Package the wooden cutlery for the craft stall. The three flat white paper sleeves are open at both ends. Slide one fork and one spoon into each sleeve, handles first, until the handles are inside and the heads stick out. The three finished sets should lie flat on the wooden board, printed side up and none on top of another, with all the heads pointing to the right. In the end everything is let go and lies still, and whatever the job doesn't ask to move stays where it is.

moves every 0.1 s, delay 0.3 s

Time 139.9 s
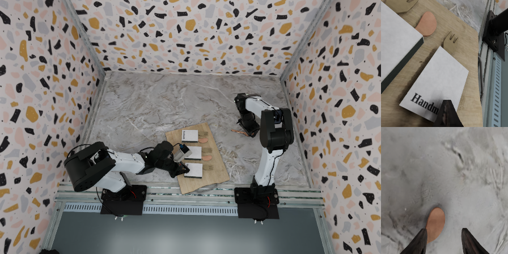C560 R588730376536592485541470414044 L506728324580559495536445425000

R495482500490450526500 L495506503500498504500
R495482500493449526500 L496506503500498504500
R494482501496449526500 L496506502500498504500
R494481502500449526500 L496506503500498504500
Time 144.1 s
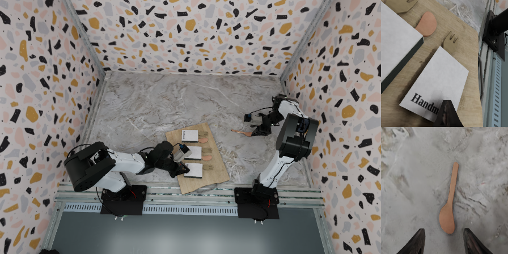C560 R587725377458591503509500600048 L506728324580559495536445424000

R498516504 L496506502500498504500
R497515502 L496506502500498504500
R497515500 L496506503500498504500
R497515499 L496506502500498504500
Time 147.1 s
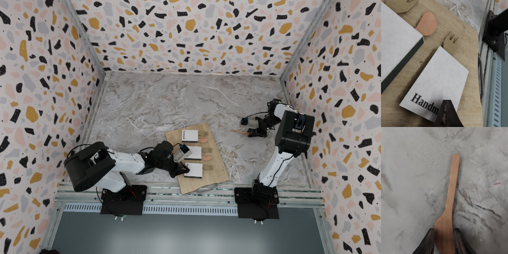C560 R586734377457590502510503599025 L506728324580559495536445424000

R476470424498497500490 L496506502500498504500
R475478419497496500490 L496506502500498504500
R475486417498496500490 L496506502500498504500
R474489418498497500490 L495506502500498504500
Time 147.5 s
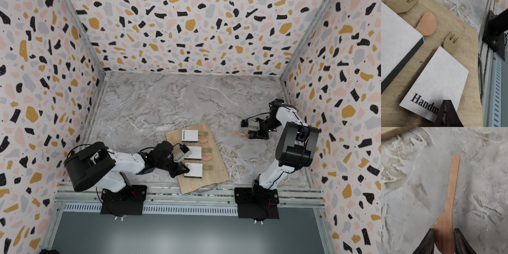C560 R581722366458591504508499600025 L506728324580559495536445424000

R473495419498497500490 L495506503500498504500
R471498419497498500490 L496506502500498504500
R481499444497500500490 L495506502500498504500
R491498469496502501490 L495506502500498504500
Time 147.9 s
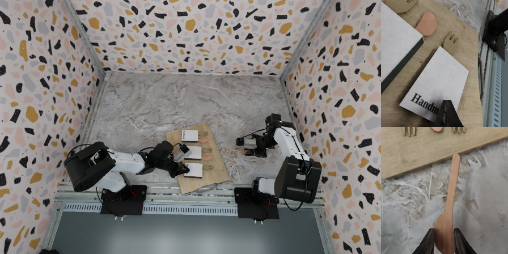C560 R573719344459591502503499600025 L506728324580559495536445424000

R499498490496504501490 L495506502500498504500
R500499496496503500490 L495506502500498504500
R500498497 L496506502500498504500
R500497497 L495506502500498504500
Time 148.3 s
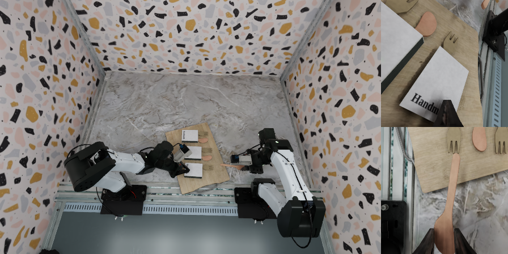C560 R565718325459591501498498600025 L506728324580559495536445424000

R500497498 L495506502500498504500
R500498499 L495506502500498504500
L496506502500498504500
R500498501 L496506502500498504500
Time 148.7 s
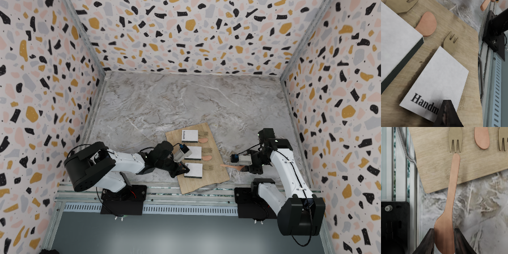C560 R565718324459591499500501600025 L506728324580559495536445424000

R500498501 L495506502500498504500
R500498502 L495506502500498504500
R500499502 L495506503500498504500
R500499502 L496506502500498504500
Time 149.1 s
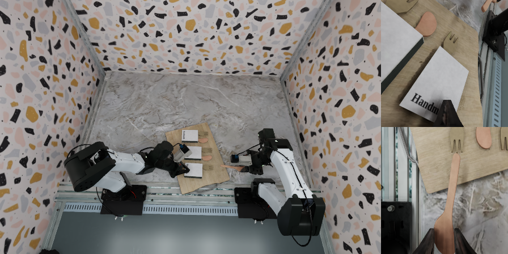C560 R565718323459591498500502600025 L506728324580559495536445424000

R500499502 L496506502500498504500
R500499502 L495506502500498504500
L496506502500498504500
L496506502500498504500
L495506502500498504500
R493504498 L495506503500498504500
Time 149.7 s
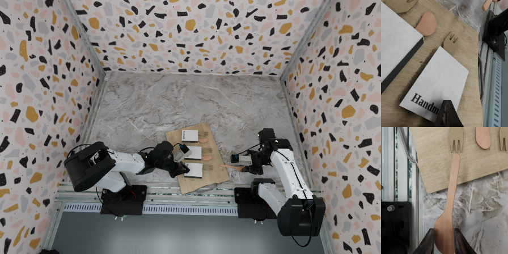C560 R565718324459591499500502600025 L506728324580559495536445424000

R486508495 L495506502500498504500
R476516492501499500490 L496506502500498504500
R471523488 L496506502500498504500
R470526489499503500490 L496506502500498504500
R470525494500506500490 L495506503500498504500
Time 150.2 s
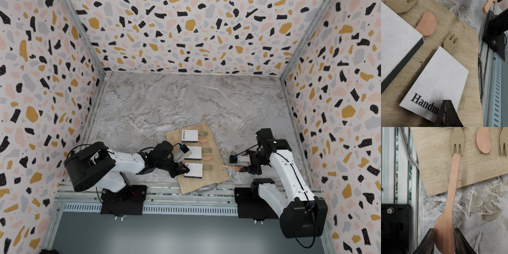C560 R562718323459591499498500600025 L506728324580559495536445424000

R476520500501508500490 L495506503500498504500
R480517503502509500490 L496506502500498504500
R486512506502509500490 L496506502500498504500
R489510506502507500490 L495506502500498504500
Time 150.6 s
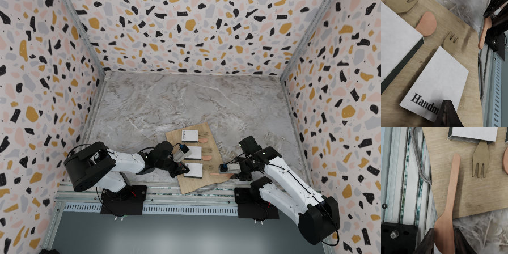C560 R553725317459591495491501600025 L506728324580559495536445424000

R494508506502506500490 L495506502500498504500
R497507505502504500490 L496506502500498504500
R499507503501503500490 L495506502500498504500
R500506502 L495506503500498504500
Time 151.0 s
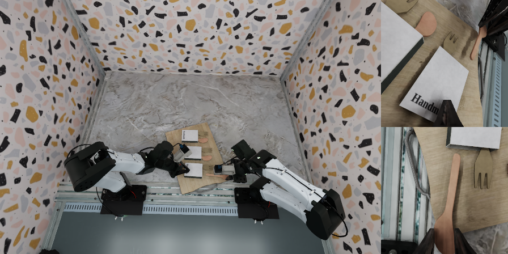C560 R549727316459591497495501600025 L506728324580559495536445424000

R500506502 L496506502500498504500
R500506501 L496506502500498504500
R500505502 L496506502500498504500
R499503502 L496506503500498504500
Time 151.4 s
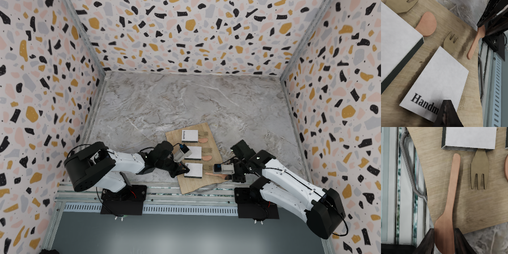C560 R548727317459591498498501600025 L506728324580559495536445424000

R499501501 L496506502500498504500
L495506502500498504500
L495506502500498504500
L496506502500498504500
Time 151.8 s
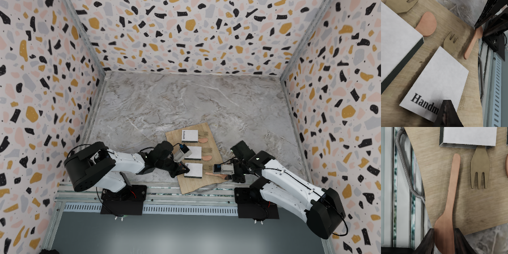C560 R548729318459591499499500600025 L506728324580559495536445424000

R498502499 L496506502500498504500
R496503499 L495506502500498504500
R496503500 L495506502500498504500
R496502501 L495506502500498504500
R496501502 L495506502500498504500
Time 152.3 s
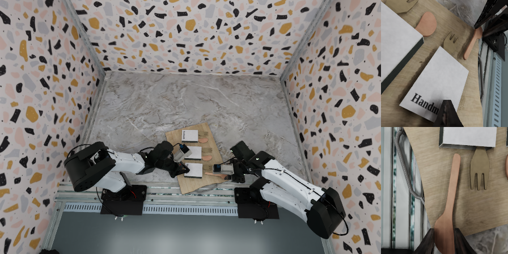C560 R548729318459591499499500600025 L506728324580559495536445424000

R497500501 L495506502500498504500
R498500501 L495506502500498504500
L496506502500498504500
L496506502500498504500
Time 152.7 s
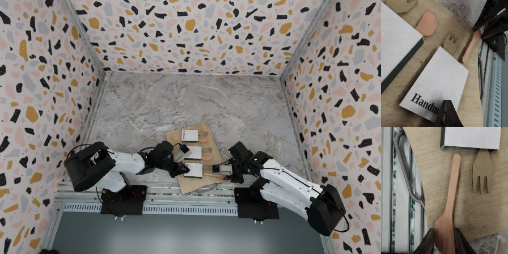C560 R547730317459591499498500600025 L506728324580559495536445424000

L495506502500498504500
L495506502500498504500
L496506502500498504500
L495506502500498504500
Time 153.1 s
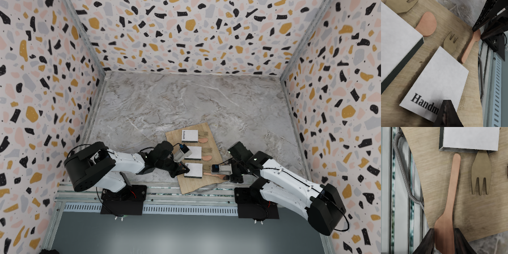C560 R546730318459591499499500600025 L506728324580559495536445424000

R498500500 L496506502500498504500
R497500500 L496506502500498504500
R495500500 L496506502500498504500
R494499501 L495506502500498504500
R492498502 L496506502500498504500
R491497503 L495506502500498504500
R491497504 L495506502500498504500
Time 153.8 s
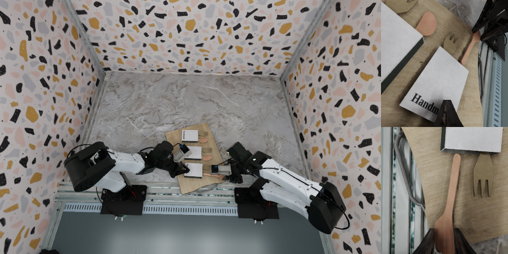C560 R545730317459591499498501600025 L506728324580559495536445424000

R488495504 L496506502500498504500
R485494505502500502490 L495506502500498504500
R483493505502500503490 L495506502500498504500
R500500500500500500490 L496506502500498504500
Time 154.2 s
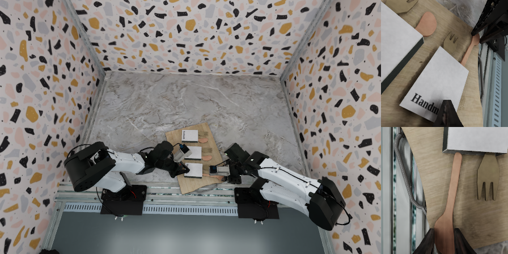C560 R545731316461592498499502600025 L506728324580559495536445424000

R500500500500500500490 L496506502500498504500
L496506502500498504500
L495506502500498504500
R501499501 L495506502500498504500
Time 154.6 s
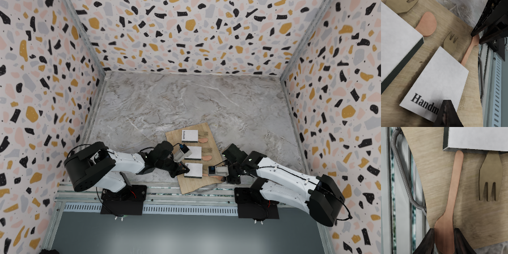C560 R545731316465594498499502600025 L506728324580559495536445424000

R501498501499499500490 L495506502500498504500
R502497502499498499490 L495506502500498504500
R503495502498497499490 L496506502500498504500
R502494503 L496506502500498504500
R502494502 L495506502500498504500
R501495501 L496506502500498504500
R501496501 L495506502500498504500
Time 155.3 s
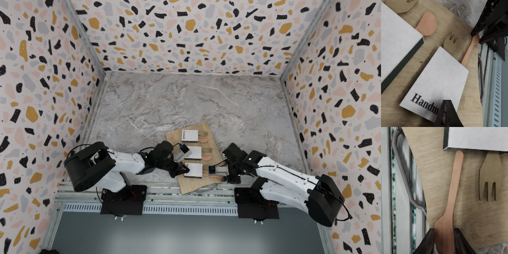C560 R545731317465594497498503600025 L506728324580559495536445424000

R501496501 L496506502500498504500
R501496501 L496506502500498504500
R500496501 L495506502500498504500
R499496501 L496506502500498504500
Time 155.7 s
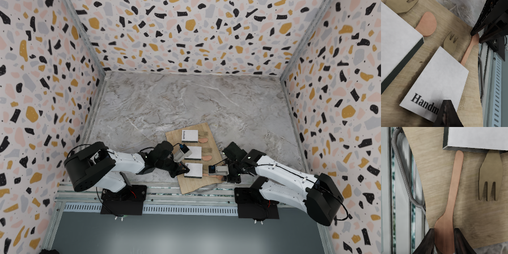C560 R545731317466594496497504600025 L506728324580559495536445424000

R499497502 L496506502500498504500
R499498501 L496506502500498504500
L495506502500498504500
L496506502500498504500
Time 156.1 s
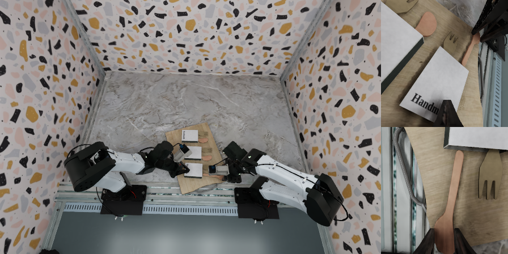C560 R546731317466594495496504600025 L506728324580559495536445424000

L496506502500498504500
R498499501501500501490 L495506502500498504500
R496499502 L495506502500498504500
R496499502 L495506502500498504500
R495499502 L496506502500498504500
R494500502 L495506502500498504500
R493500502 L496506502500498504500
R493500502 L496506502500498504500
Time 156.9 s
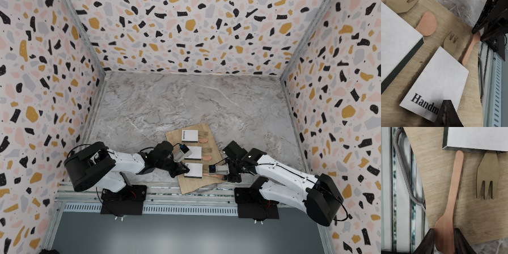C560 R545730317466594495496503600025 L506728324580559495536445424000

R493500502 L495506502500498504500
R493500501 L495506502500498504500
R494500501 L496506502500498504500
R495500502 L496506502500498504500
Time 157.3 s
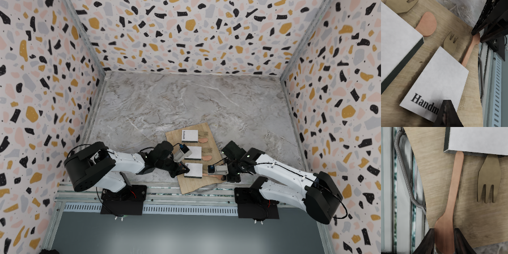C560 R544730317466594495495504600025 L506728324580559495536445424000

R496500503 L496506502500498504500
R496500503 L495506502500498504500
R497499503 L495506502500498504500
R497499503 L495506502500498504500
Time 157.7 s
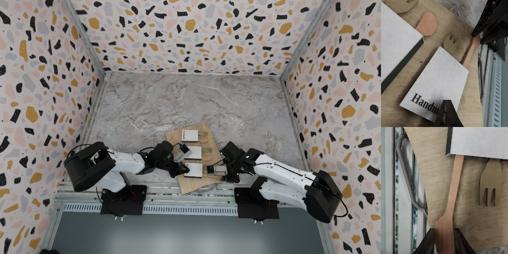C560 R543730317466594494495504600025 L506728324580559495536445424000

R498499503 L496506502500498504500
R498500502 L495506502500498504500
R498500502 L496506502500498504500
R498500501 L496506502500498504500
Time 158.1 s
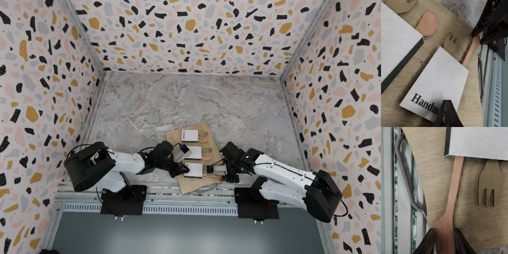C560 R543730317466594495496504600025 L506728324580559495536445424000

R499500501 L495506502500498504500
L496506502500498504500
L495506502500498504500
R497499500 L495506502500498504500
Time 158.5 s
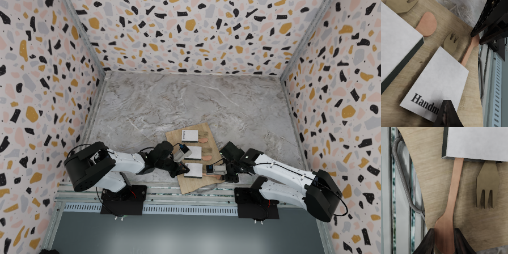C560 R543730317466594496496503600025 L506728324580559495536445424000

R495499500 L496506502500498504500
R492498500 L496506502500498504500
R491498501 L496506502500498504500
R490498501 L496506502500498503500
R492498501 L496506502500498504500
R492498501 L495506502500498504500
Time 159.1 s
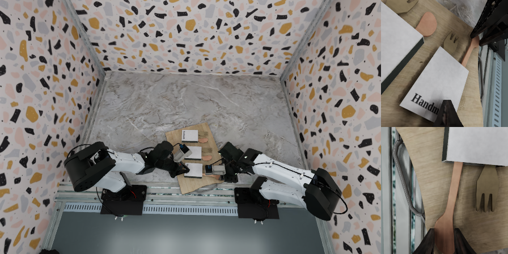C560 R542730317466594496496503600025 L506728324580559495536445424000

R491499501 L495506502500498504500
R489499501 L496506502500498504500
R489498502 L496506502500498504500
R490499502 L495506502500498504500
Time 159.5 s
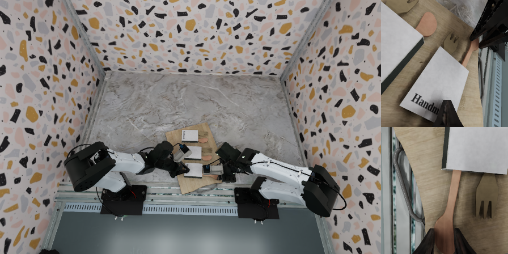C560 R539730317467594496496503600025 L506728324580559495536445424000

R491499502 L496506502500498503500
R490499501 L496506502500498504500
R490499501 L496506502500498504500
R490499501 L496506502500498503500
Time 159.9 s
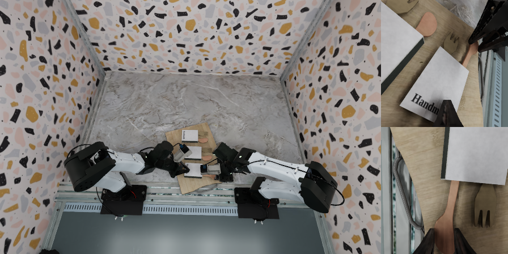C560 R536730317466594496496503600025 L506728324580559495536445424000

R490499501 L496506502500498503500
R489499501 L495506502500498504500
R489499501 L495506502500498504500
R492499502 L495506502500498504500
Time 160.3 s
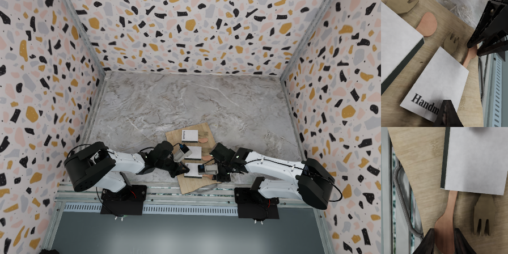C560 R534730318466594496496503600025 L506728324580559495536446424000

R492499502 L496506502500498504500
R492500501 L496506502500498503500
R490500501 L496506502500498504500
R489500501 L496506502500498504500
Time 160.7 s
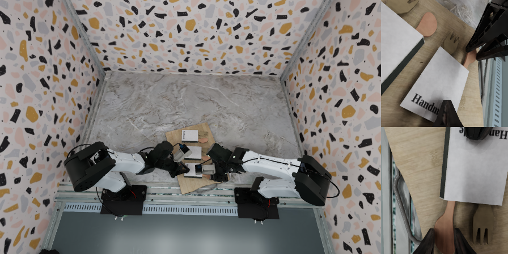C560 R531730318466594496496503600025 L506728324580559495536446424000

R490500502 L496506502500498504500
R490500501 L495506502500498504500
R493500501 L496506502500498503500
R496500500 L496506502500498504500
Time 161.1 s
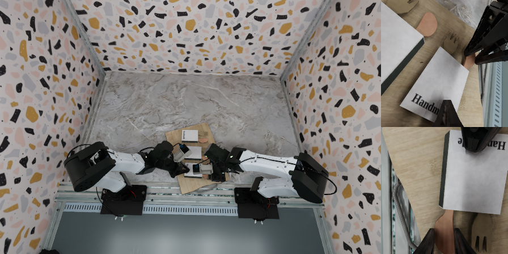C560 R528730318466594496496503600025 L506728324580559495536446424000

R498500500 L495506501500498504500
L496506502500498503500
L496506502500498503500
L496506502500498504500
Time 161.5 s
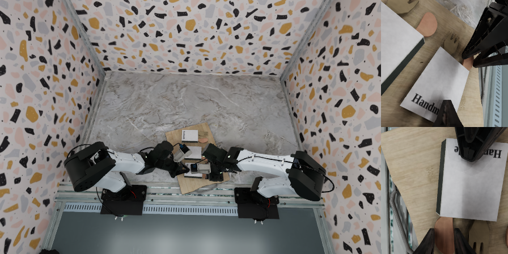C560 R526730319466594497497502600025 L506728324580559495536446424000

L495506502500498504500
L496506502500498503500
L495506501500498504500
L496506502500498504500
L496506502500498503500
L495506502500498504500
L495506501500498504500
L496506501500498503500
R500500498499500499514 L496506502500498504500
R500500498499500499507 L496506502500498504500
R500499499 L496506502500498504500
R502500500 L496506502500498504500
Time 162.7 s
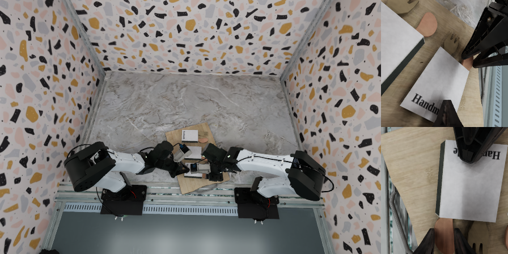C560 R526730319466594497497502600026 L506728324580559495536446424000

R503497500 L494498502500498504500
R503493500 L492491503500498504500
R503485501 L488479506500498503500
R504478502 L486470508
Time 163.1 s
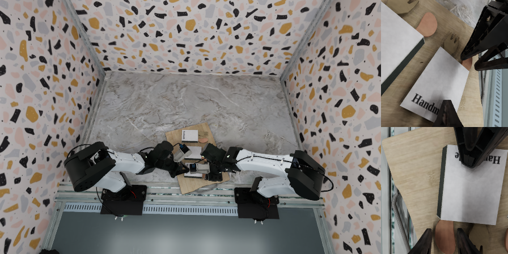C560 R525730318465594496496503600032 L506728324580559496536446424000

R508469506 L485458513
R512463509 L485449517501504496500
R520458516500500499527 L485450517500507494540
R526457520500498498527 L484454513500509494540
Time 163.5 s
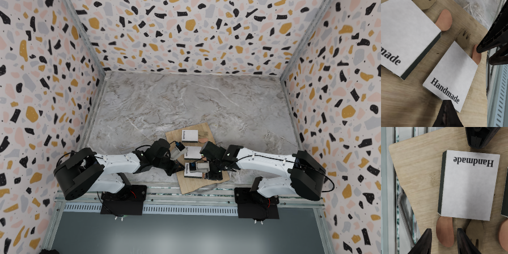C560 R524725319466594496496503600032 L499726328575566501546449427000

R531461522499497497515 L487462507499510494535
R532467520499495496500 L490465504500511493511
R530476514498494496500 L499470499501511492506
R526483509497494496500 L506475496502510491500
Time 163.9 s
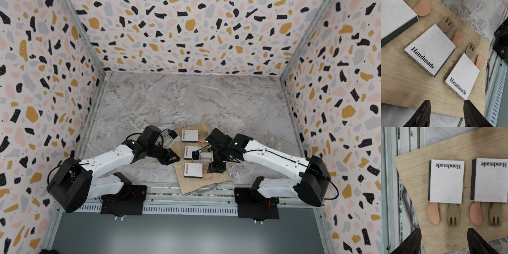C560 R526713325463593498500502600058 L492717337574567504550450429039

R518493501497494496500 L511477495503509491500
R512499497497494497500 L513476498503507490500
R508501494498495498500 L513476500504506490500
R506501495498497498500 L513475501504505490500
